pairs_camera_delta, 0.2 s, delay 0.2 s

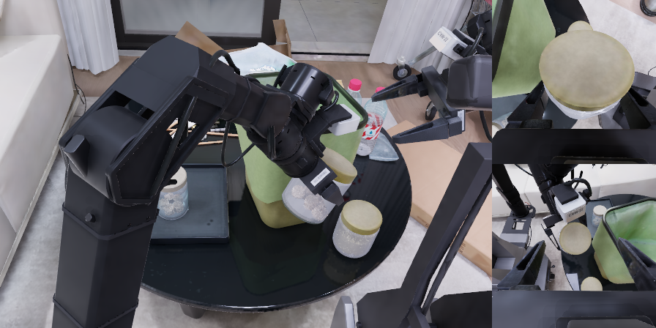R 216 -74 580, -93 28 22, -2 -66 75, 101. L 122 27 642, 49 40 77, 49 61 -62, 86. Camera 719, 6 -73 -68

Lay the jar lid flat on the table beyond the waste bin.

R: position x=-7 y=+7 z=-1 rotation rx=+0.4 ry=-3.4 rz=-2.7 | L: position x=+7 y=-20 z=-18 rotation rx=+0.0 ry=+6.4 rz=+5.5 grip=-23
